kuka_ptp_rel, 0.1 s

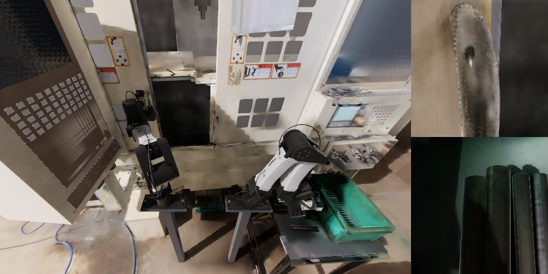R joints -90 109 11 43 4 6, -13 -468 65, -8 -58 -81, -99 12 1, 23. L joints 31 58 44 8 35 4, 344 295 465, 99 -6 -9, -6 -100 0, 12. Camera -408 -1 869, 78 1 -62, 1 -100 0

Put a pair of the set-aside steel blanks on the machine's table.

R: PTP_REL {A1 -0.22, A2 -5.48, A3 0.60, A4 -6.47, A5 -0.44, A6 -0.71}
R: GRIP(0.0)
L: PTP_REL {A1 0.01, A2 -0.03, A3 -0.24, A4 0.46, A5 0.02, A6 -0.12}
L: GRIP(0.0)
